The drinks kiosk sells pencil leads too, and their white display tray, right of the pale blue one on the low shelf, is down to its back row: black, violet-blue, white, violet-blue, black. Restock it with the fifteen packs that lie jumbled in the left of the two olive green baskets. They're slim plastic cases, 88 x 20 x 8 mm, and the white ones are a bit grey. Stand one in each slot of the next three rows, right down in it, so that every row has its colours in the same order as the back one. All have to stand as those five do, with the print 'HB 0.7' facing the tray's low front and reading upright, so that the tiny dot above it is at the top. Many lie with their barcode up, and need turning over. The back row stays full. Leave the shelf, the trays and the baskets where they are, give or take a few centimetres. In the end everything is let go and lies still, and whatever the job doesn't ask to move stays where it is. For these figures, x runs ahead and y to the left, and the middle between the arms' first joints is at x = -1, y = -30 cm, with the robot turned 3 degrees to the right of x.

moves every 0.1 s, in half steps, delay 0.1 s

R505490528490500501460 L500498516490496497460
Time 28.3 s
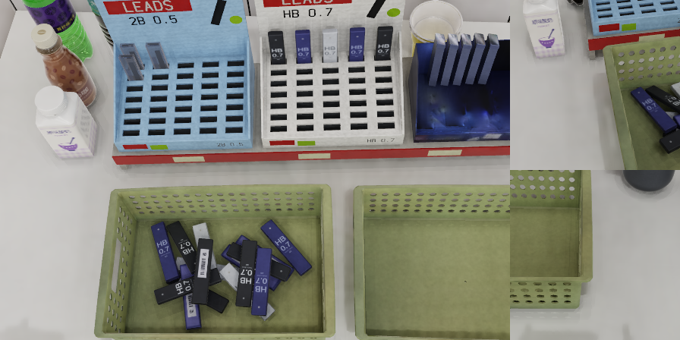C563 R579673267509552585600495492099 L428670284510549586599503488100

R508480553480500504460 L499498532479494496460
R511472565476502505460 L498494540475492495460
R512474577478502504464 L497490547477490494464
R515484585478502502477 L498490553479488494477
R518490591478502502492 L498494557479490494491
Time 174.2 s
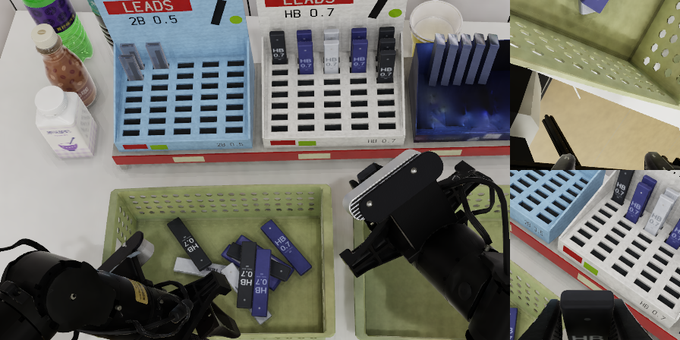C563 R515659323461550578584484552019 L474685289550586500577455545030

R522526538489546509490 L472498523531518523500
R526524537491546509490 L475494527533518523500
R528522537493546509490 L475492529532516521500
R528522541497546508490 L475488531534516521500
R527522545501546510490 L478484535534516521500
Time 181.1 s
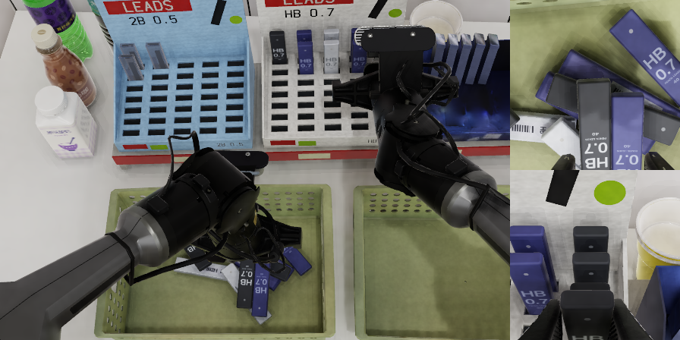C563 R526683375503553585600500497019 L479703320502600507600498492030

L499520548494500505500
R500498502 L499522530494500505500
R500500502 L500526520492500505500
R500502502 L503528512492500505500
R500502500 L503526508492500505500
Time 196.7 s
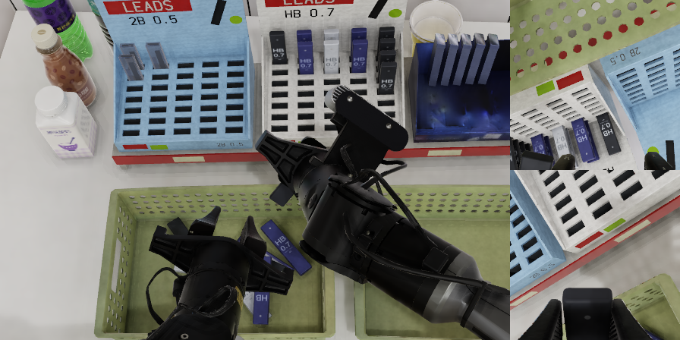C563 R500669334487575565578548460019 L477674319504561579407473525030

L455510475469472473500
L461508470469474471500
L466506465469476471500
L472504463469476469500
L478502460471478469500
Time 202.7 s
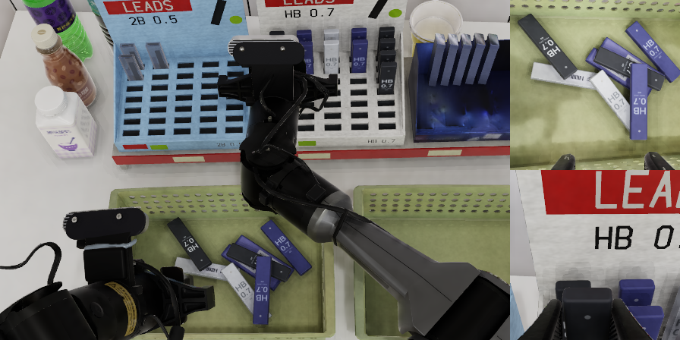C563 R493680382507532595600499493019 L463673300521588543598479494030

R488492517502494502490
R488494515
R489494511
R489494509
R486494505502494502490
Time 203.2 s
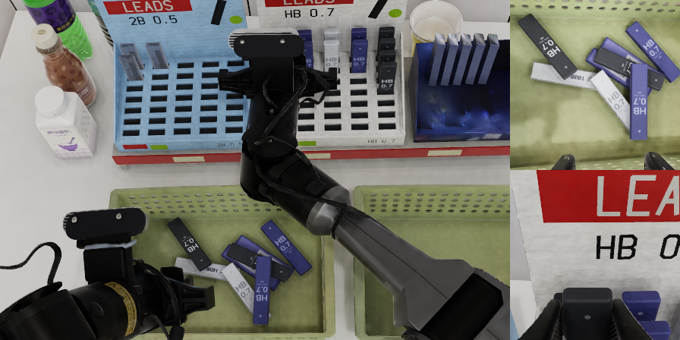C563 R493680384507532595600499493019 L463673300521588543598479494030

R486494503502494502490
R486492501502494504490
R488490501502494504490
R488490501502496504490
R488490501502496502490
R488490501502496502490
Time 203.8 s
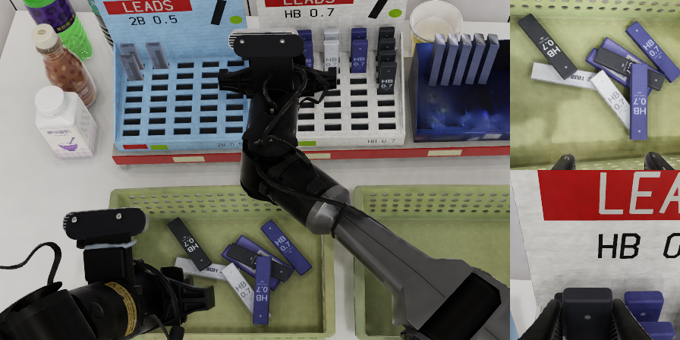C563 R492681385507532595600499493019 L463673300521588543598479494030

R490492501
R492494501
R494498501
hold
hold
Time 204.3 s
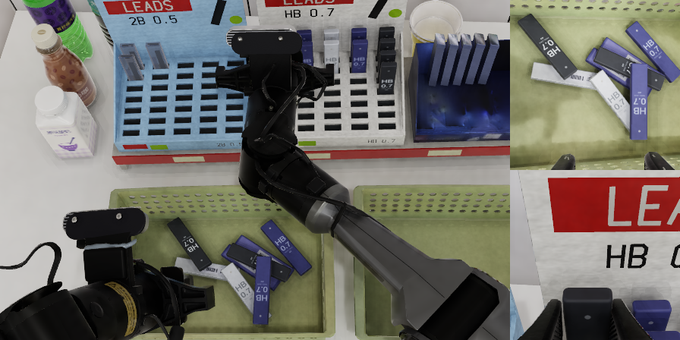C563 R491680385505531595600500495019 L463673300521588543598479494030

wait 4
R498500498
R498504498
R500508500
R500512500
R500516500
R500518500
R500518500
R500512500
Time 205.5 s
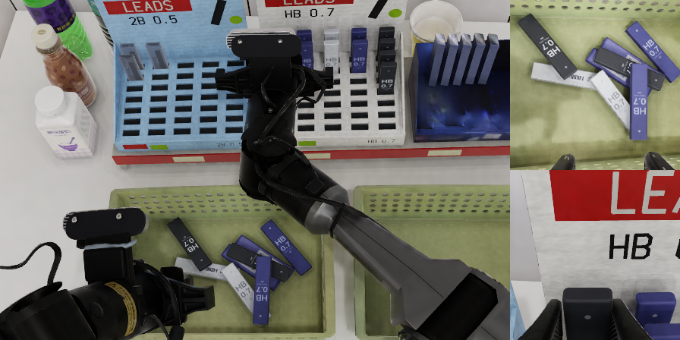C563 R491681385505531595600500495019 L463673300521588543598479494030

R500508500
R500506500
R500504500
hold
hold
hold
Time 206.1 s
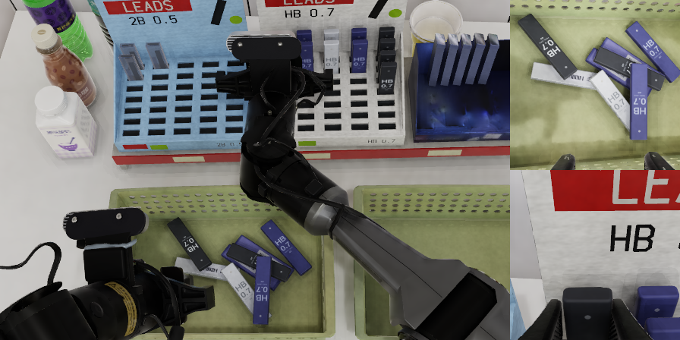C563 R491682385505531595600500495019 L463673300521588543598479494030

hold
hold
hold
hold
R500508500
R500516500
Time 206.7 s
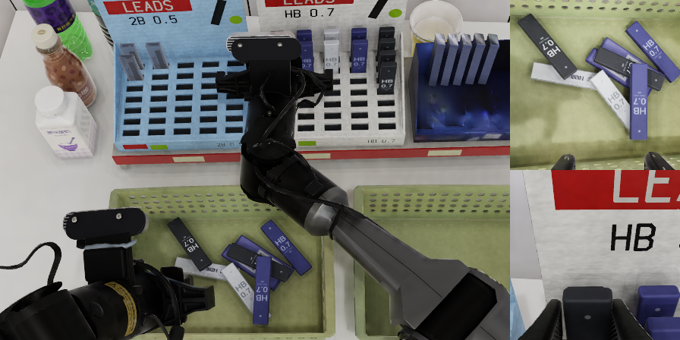C563 R491683385505531595600500495019 L463673300521588543598479494030

R500516500
R500518500
R500516500
R500516500
R500512500
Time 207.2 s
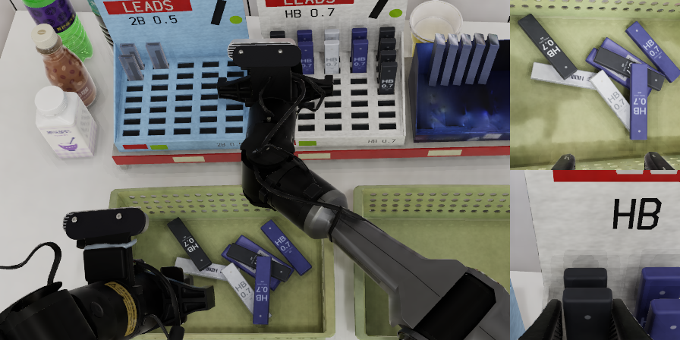C563 R491686385505531595600499495019 L463673300521588543598479494030

R500510500
R500506500
hold
hold
hold
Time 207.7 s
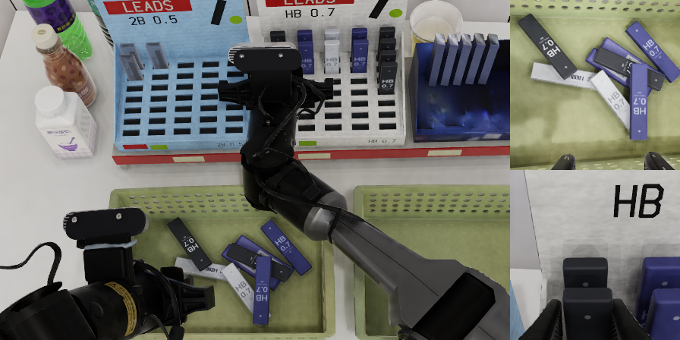C563 R491687385505531595600499495019 L463673300521588543598479494030

hold
R500502500500498500514
R500502500500498500506
hold
R500490502
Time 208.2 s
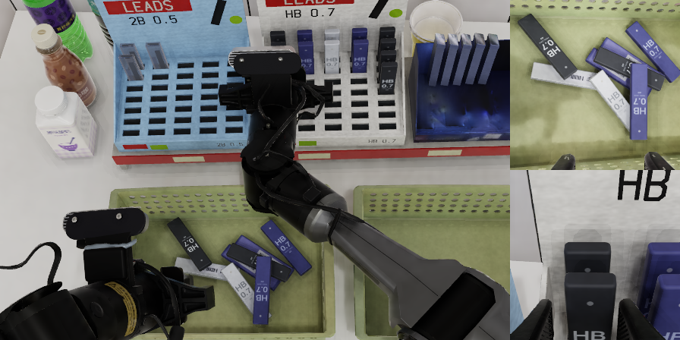C563 R491689385505532595600499496026 L463673300521588543598479494030

R500488502
R500488502
R500488502
R498480482
R494470460
R497462438498502502500
R496458422498502504500
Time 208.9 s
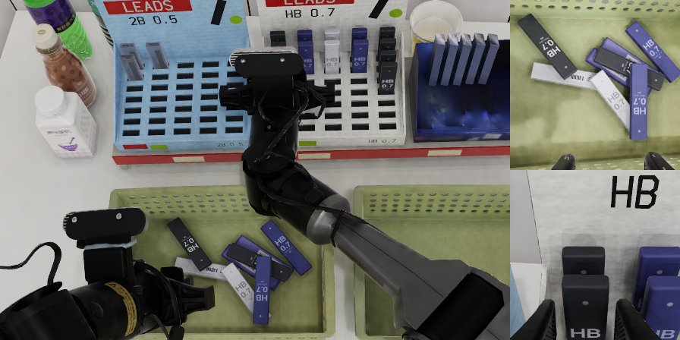C563 R491686382504531595600499496025 L463673300521588543598479494030

R504462421496506504500
R527460431491512509500
R548462439483518514500
R555468448482518516500
R561472447474520521500 L517514504492502505500
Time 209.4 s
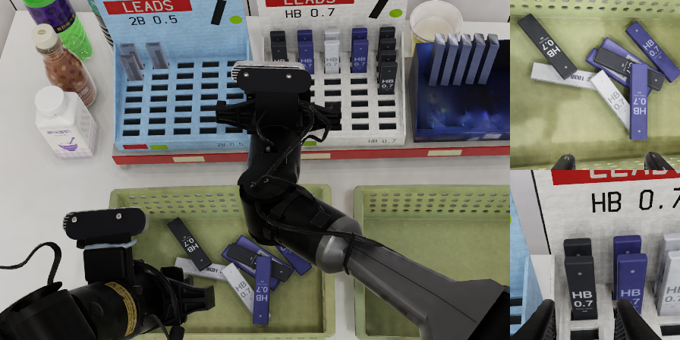C563 R494676369505536593599507492025 L463673300521588543598479494030

R562476443470520523500 L533528509485506510500
R548488457474516517500 L531526507485506510500
R547490451472514517500 L535534508481508510500
R548490443468512519500 L539540510479508510500
R551486428463510526500 L546548515475508511500
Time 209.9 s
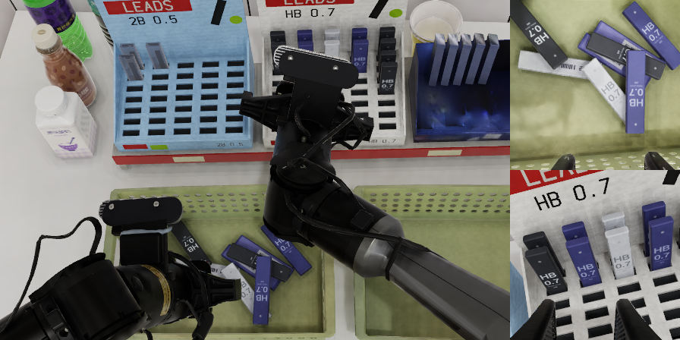C563 R502669359507551586596520480025 L469678302516593533599485494030

R548482421461510528500 L550554515473508509500
R532492442470506519500 L533538511481506506500
R524496437470502517500 L531540509480506504500
R523496429468500519500 L534546513478506504500
R518498440474498517500 L527538511482504504500
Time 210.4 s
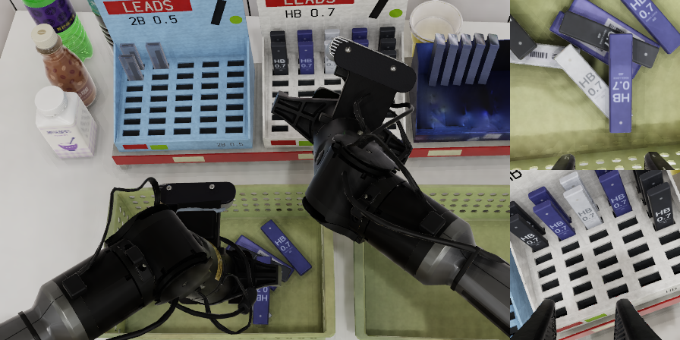C563 R509663346500568574590533470025 L477688305511598517599490493030

R513492434474498519500 L527538507482504502500
R511494432474496519500 L523534508484504502500
R509494433474494519500 L521534508486504501500
R506494439478494516500 L517526506488504501500
R503496449481494512500 L512518503492502499500
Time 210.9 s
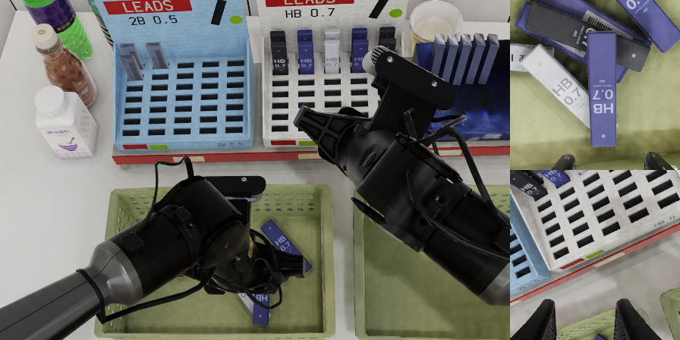C563 R512658334487576563584542467025 L482696307509600505599492492030

R502500458483494508500 L508512501494502499500
R502504464485494506500 L506508499
R503506470486496505500 L504506502
R503506472488496505500 L504506502498502500500
R503506474490496503500 L504506502
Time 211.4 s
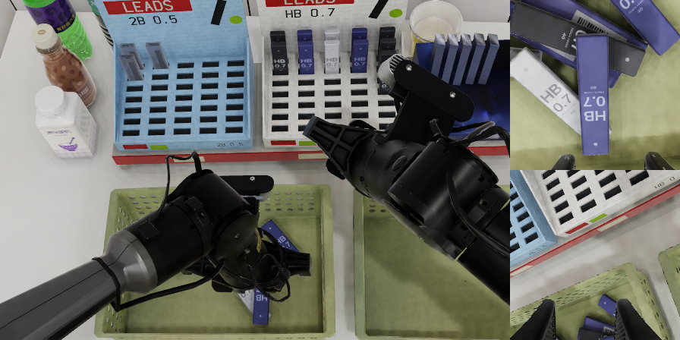C563 R512655328479579557582546466025 L483699308509600501599491492030

R501506474490496503500 L504506500496502500500
R501506474490496503500 L504504500
R500508480490496501500
R501510486492496499500
R501510490494498499500
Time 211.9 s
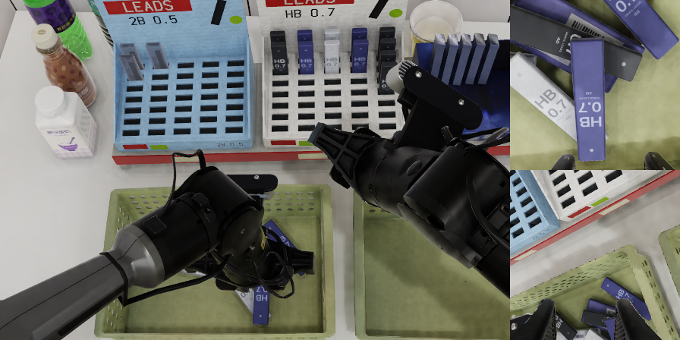C563 R512654325475580554581548466025 L484700309509600500599491492030

R501508492
R501508492
R501510492
R501508494
R502506496
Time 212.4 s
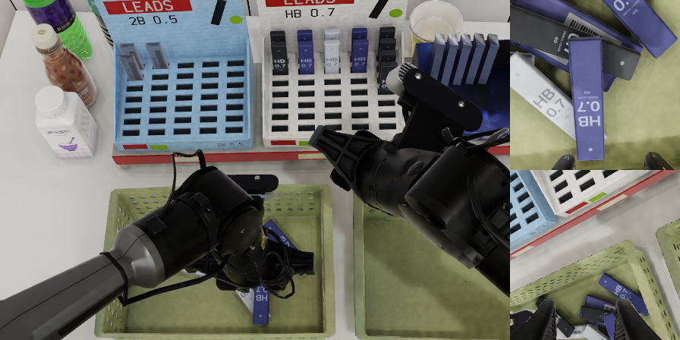C563 R512655324475581553581547465025 L484700308509600500599491491030

R502504498
hold
hold
hold
hold
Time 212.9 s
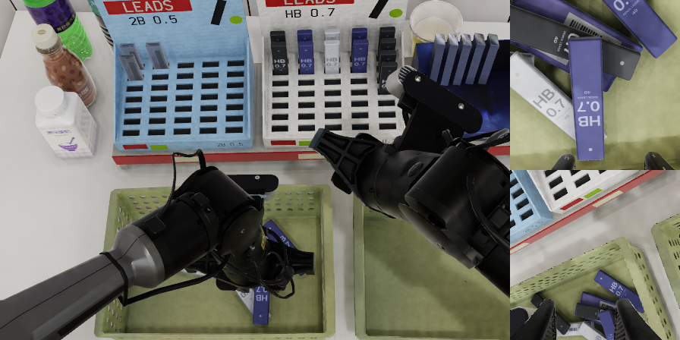C563 R512656323476582552581547465025 L484700308509600500599491491030

L499516524498498502500
L499530544
L498538555496498504500
L500526538
L503526530
L503526524
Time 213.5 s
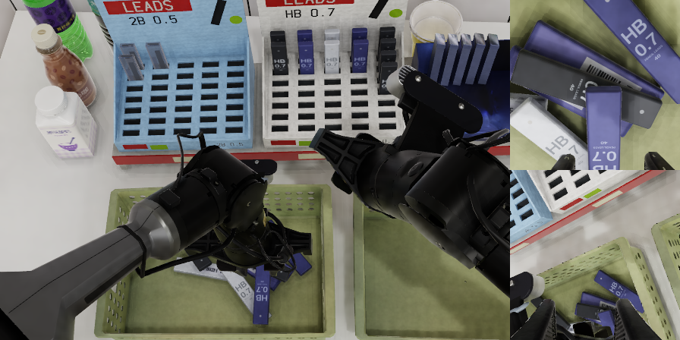C563 R512656323476582552581547465025 L483705316506600497600494493030

L504530522
L504522516
L503520510
L503520506
L502522504
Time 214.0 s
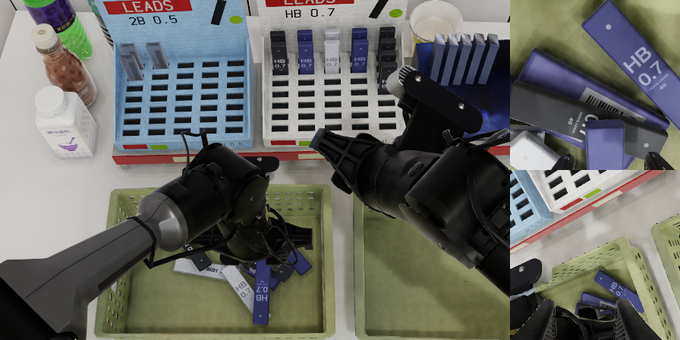C563 R512656323476582552581547465025 L483709319507600497600493493030

L500520500
L498522498
L498522496
L498522496
L498520496
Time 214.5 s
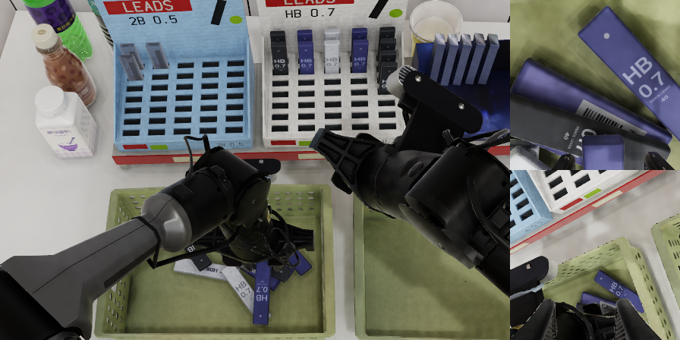C563 R512656323476582552581547465025 L484712319507600498599493493030

L498516498
L498512498
L498510498
L498510496
L498508496
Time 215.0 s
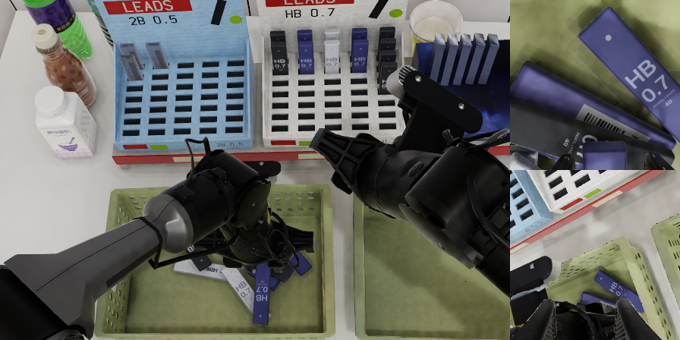C563 R512656323476582552581547465025 L484713319507600498599493493030

L498508496
L500504498
hold
hold
hold
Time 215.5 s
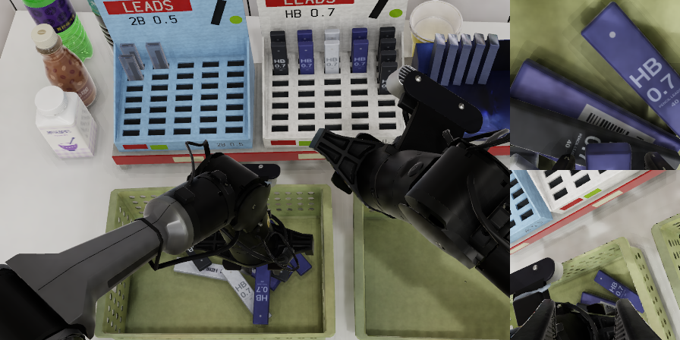C563 R512656323476582552581547465025 L483714319507600497600493493030

R498496496 L500500500500500500482
R495490494504498502500 L500500500500500500482
R493486491506498503500 L500500500500500500491
R493484491506500503500 L500500500500500500493
R489482491509500505500 L500486500500500500493
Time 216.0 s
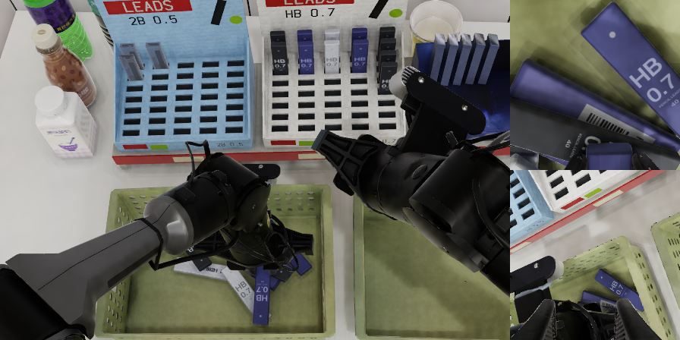C563 R512655322475581553581547466025 L483714319507600497600493493019

R489482493509498505500 L500470502500498500493
R489482493509498505500 L500442502502496498490
R489482493509498505500 L500416502506496495490
R489486495506500503500 L500424500506496495504
R489486495506500503500 L484438504515498506500
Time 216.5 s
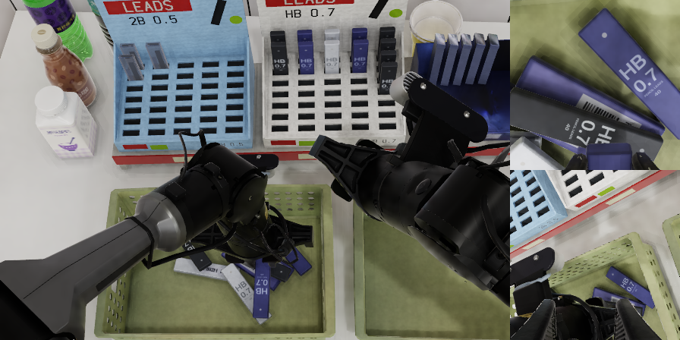C563 R511652321472578556580551468025 L484707319508600499599492493019

R489484493509498505500 L470452505524500516500
R489480493509498505500 L461464510533502525490
R489480491509498505500 L455474515537504530490
R489480491509498505500 L456482517537504530504
R489480491509498505500 L460480522539506530500
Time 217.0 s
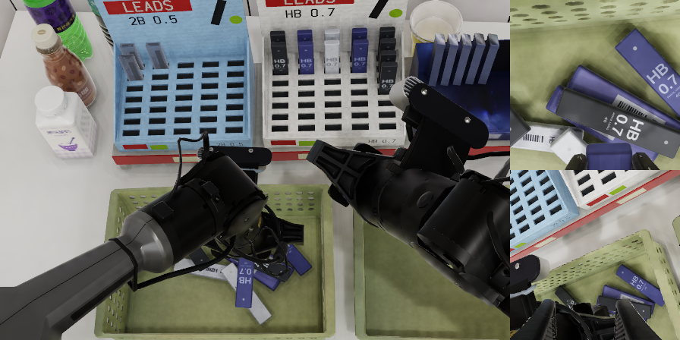C563 R510649319470576558579554470025 L478700321497599516600505491019

R489482493509498507500 L469476527543508526500
R489482493509498507500 L477470531545510521500
R489482491509498505500 L489466531546512515500
R489482491509498505500 L497460532548514513500
R491480491509498505500 L507456531547516509490
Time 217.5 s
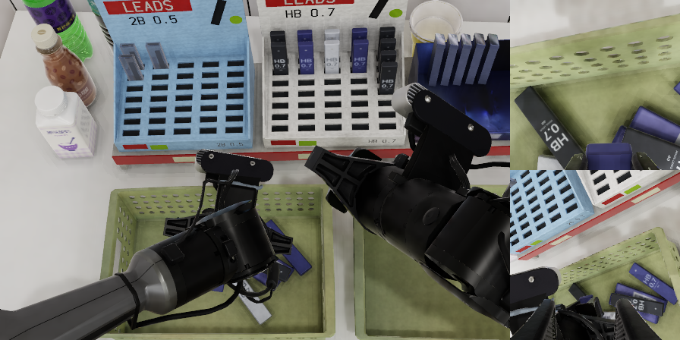C563 R509646317467572560578557474025 L473697325482589543596525488019

R491480491509498507500 L513452529547518507504
R489482491509498507500 L521450526547520503500
R489482491509498507500 L528448521546522501500
R489482491509498505500 L536444516546524499500
R491480491509498505500 L542442514544526497490
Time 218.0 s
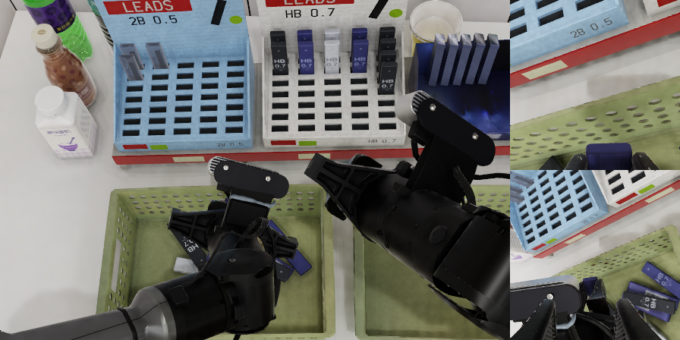C563 R508644315464569563576561477025 L476690330486571569592534483019

R491480489509498507500 L549442507542530494504
R491480489509498507500 L552442501541530492500
R489482489507498507500 L557442492539532490500
R489482491507496505500 L561442486537534490500
R491482491507496505500 L543456489530546533500
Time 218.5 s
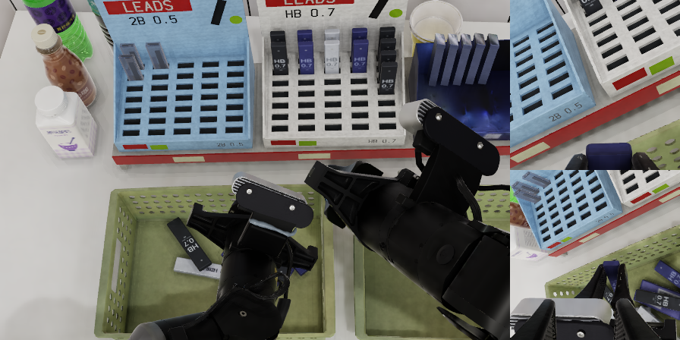C563 R507641312461565565574564480025 L486682330505551586588538473019

R491482489509496507500 L524468495526554576500
R491480489509496507500 L508478499526560612490
R489480489509498507500 L504484500525562624490
R489480489507498507500 L502484500525564626504
R491482489507496507500 L502484500524564628500
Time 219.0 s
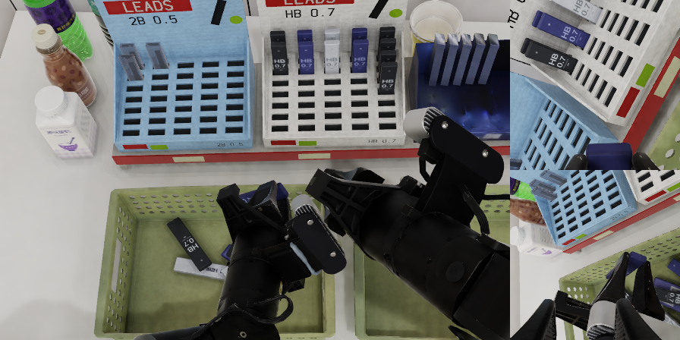C563 R506638310458561567572568483025 L490679329512545588536581454019

R491482489507496507500 L502484500526562628490
R491482489509496507500 L500484502526562628490
R483508512500502496500 L500484502525558622504
R478534535490508485500 L500484502523558620500
R480540536488508483500 L502484502517542587500
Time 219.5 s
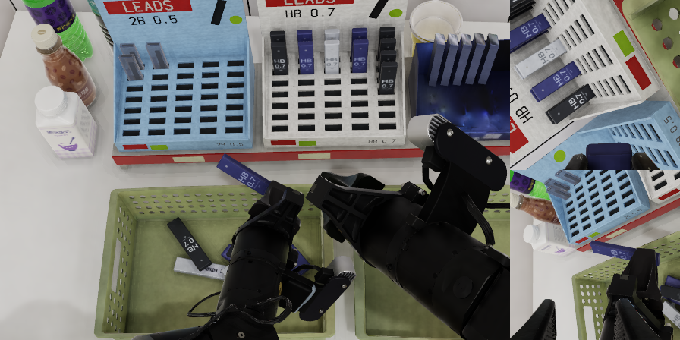C563 R505636309456559567570570485025 L490679329513545588440575471019

R482558540484510480500 L502484502517542585490
R483568544480510478500 L502482502519544588490
R486558538484508480500 L502482502516538575504
R488560535484508482500 L502482502516536573500
R487556534486506483500 L502482502515532567490
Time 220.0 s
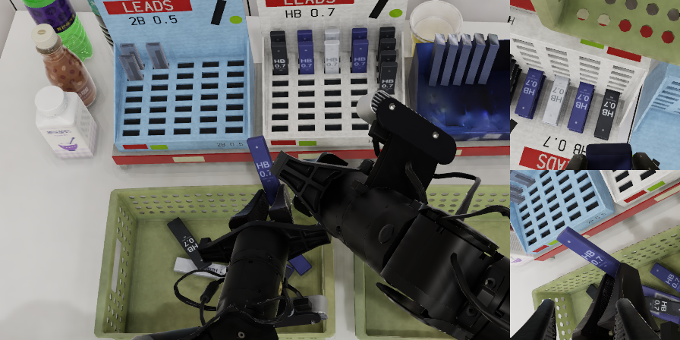C563 R502647317468571563577558474025 L490680329513545588403525502019

R489552533486506485500 L502482504515532565490
R489548527489506487500 L502482504514526555504
R490540521491504491500 L502482502513524549500
R492534519493504493500 L502482502511522545490
R494528517495502494500 L502482504510520539490
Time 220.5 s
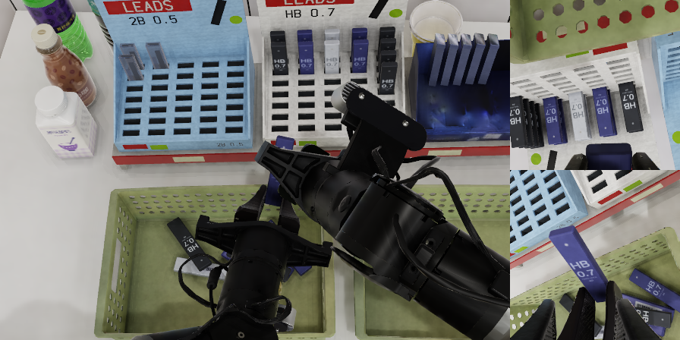C563 R500655323476577559580550468025 L489680329513545588404483523019

R494524515495502494500 L502482504510516533504
R493522513 L504482504509514529500
R493522513 L502482504509514527490
R493522513 L502482502509514527490
R493520513498500496500 L502484502508512523504
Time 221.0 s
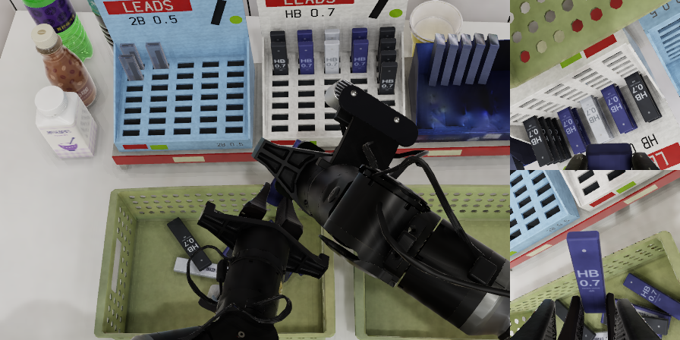C563 R499659325478579558581547466025 L489679329513545588415459533019

R491516509 L502484502507506513500
R491510507 L502484502505502506490
R492506505 L502484502
R492504505 L502484502504500500504
R492506505 L502484502
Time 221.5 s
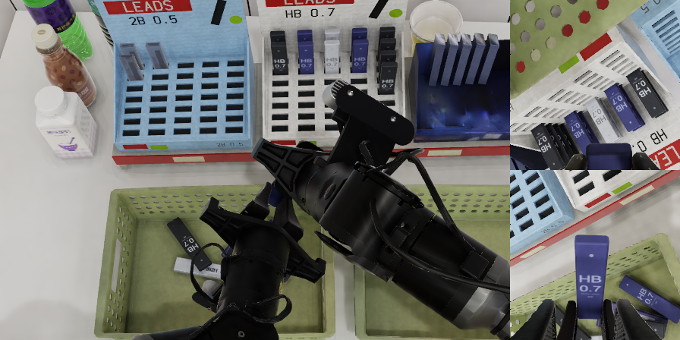C563 R499660326479579557582546465025 L489679329513545588420452536019

R494504503 L502486502504500500490
R496504502 L500488502
L498490502504500500504
L498492502
L498494502502500500490
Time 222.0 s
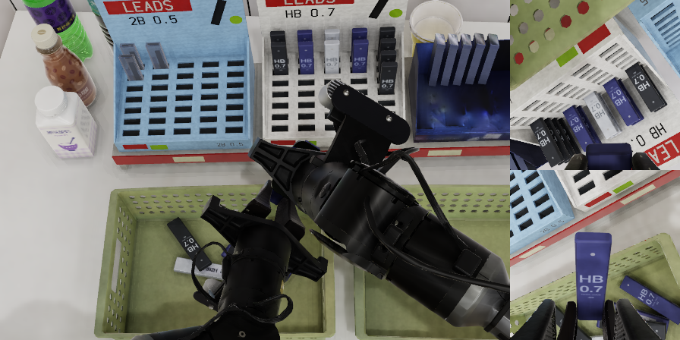C563 R499661326480580557582546465025 L490678329513544589420452536019

hold
L498500500500500500504
hold
L500500500500500500490
hold
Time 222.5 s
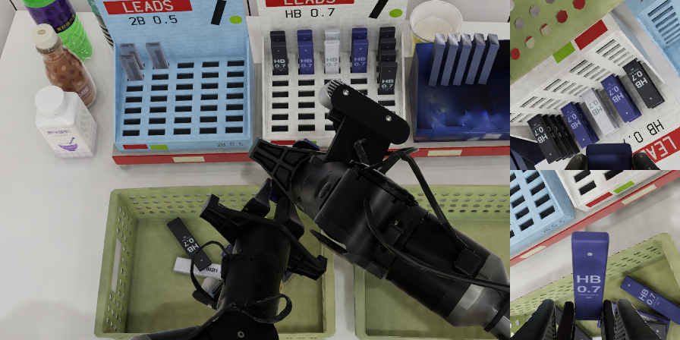C563 R498661326480580557582546465025 L490677329514543589420452535019

L500502500500500500504
R499514512498502502510
R496526521496502504510 L500502500500500500490
R497532524496502504505
R498526516 L500502500500500500504
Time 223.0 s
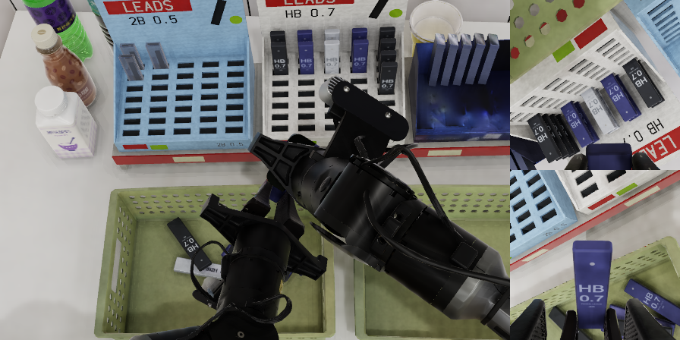C563 R498663329478580557581547464034 L490677329514543589420452535019

R497526510
R497524508 L500502500500500500490
R497524510
R499520508 L498502500500500500504
R501518506
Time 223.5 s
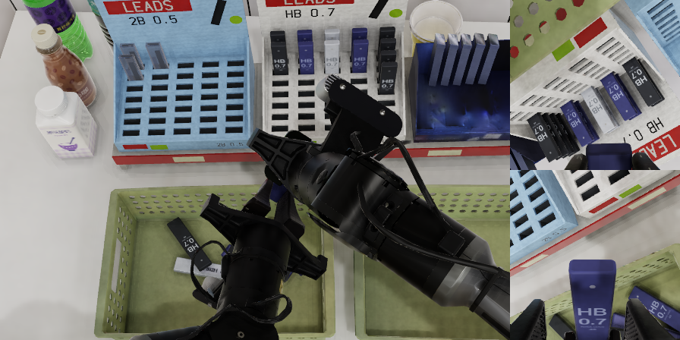C563 R497667332478580556580548464034 L490677329514543589420452535019

R501518506 L498502500498498500490
R501518506
R500518504 L498502500500500500504
R500518504
R500514502 L500502500498498500490
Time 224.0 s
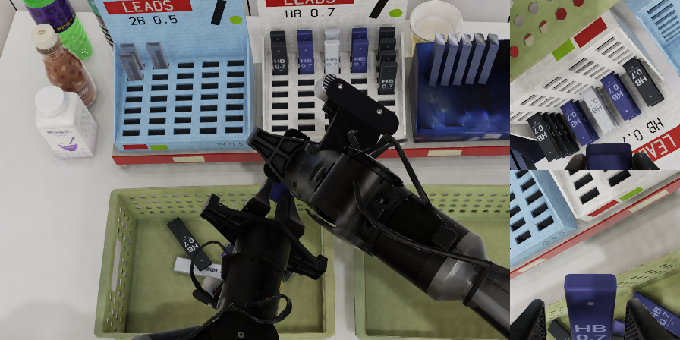C563 R497669333478580556580548464034 L490677329514543589420452535019

R502512500
R502508498 L500500500500500500504
R502508498
R504506498 L502500500500500500490
R502506498 L500498500
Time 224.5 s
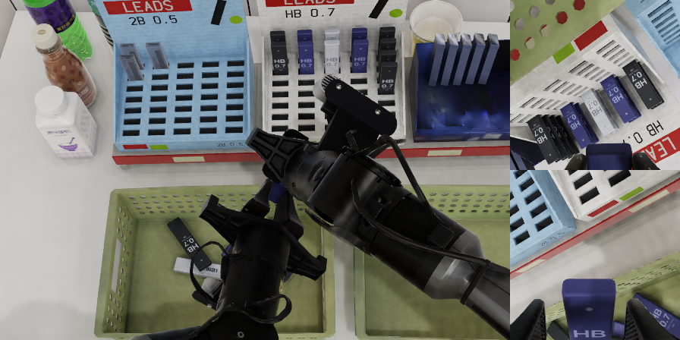C563 R496670334478580556580548464034 L490678329513543589420452535019

R502506498 L500498500500500500504
R502504498
L500500500500500500490
L502500500
L500500500500500500504
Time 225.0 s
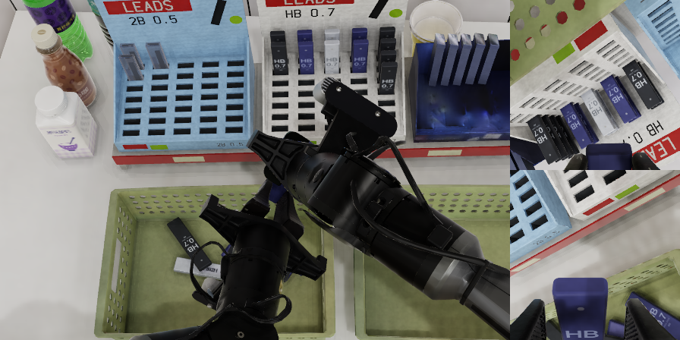C563 R497671333478580556580547464034 L490678329513543589420452535019

L500500500
R500498500498500500478 L500500500500500500490
R500498500498500500478
R500498500500500500489 L502500500500500500504
R502500500500502500493
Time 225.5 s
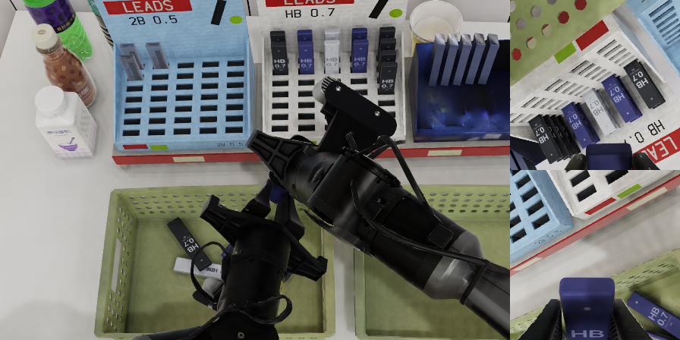C563 R496671333478580556580547464019 L490678329514543589420452536019

R502500500498502500493 L500498502500500500490
R502500500498502500493
L500498502500500500504
hold
L500500500500500500490
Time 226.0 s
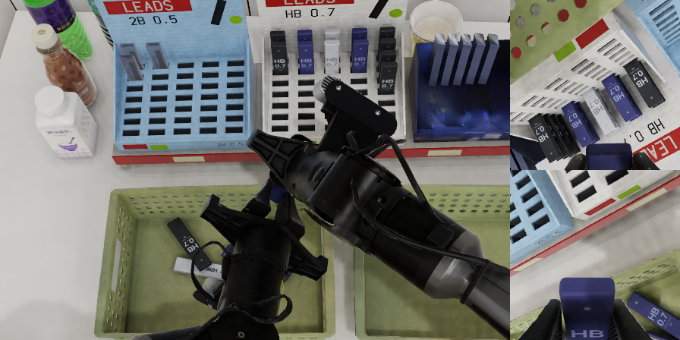C563 R497670334478580556580547464019 L490677329514543589420452536019

hold
L500500500500500500514
L500500500500500500512
L500500500500500500508
hold
